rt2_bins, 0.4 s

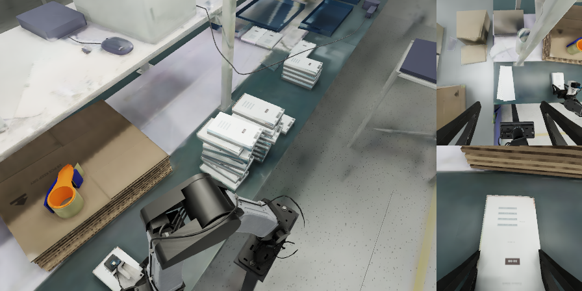R 250 -34 24, 68 1 -73, 1 -100 -1, 84. L 275 357 423, 50 -2 -87, -2 -100 1, 95. Camera -44 -4 834, 35 -53 -77, -82 -57 1

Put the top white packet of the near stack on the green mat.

0 128 128 128 128 128 129 46 128 128 128 128 128 128 0
